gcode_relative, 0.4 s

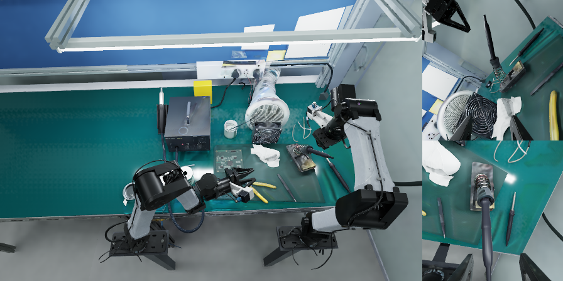R 271 -368 254, 25 -16 -96, 37 -90 24, 49. L 200 -114 140, 35 -94 1, -53 -20 -83, 40. Camera -174 37 943, 56 0 -83, -3 -100 -1

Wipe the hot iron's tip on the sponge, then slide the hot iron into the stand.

T1 G91 G1 X-0.2 Y-0.1 Z-0.9 A0.0 B0.1 C0.1 S50.3
